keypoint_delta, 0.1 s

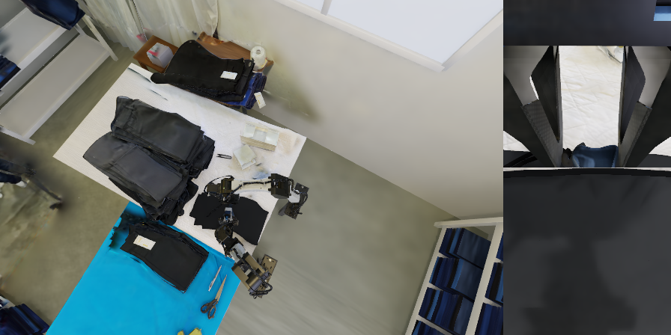R -119 1257 181, -2 98 -21, 100 0 -8, 31. L -120 1262 151, 5 26 97, 100 1 -6, 13. Camera 1364, 0 96 29, 100 0 0

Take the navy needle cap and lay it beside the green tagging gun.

R500500500479500502521500498 L500500500487500501513500499
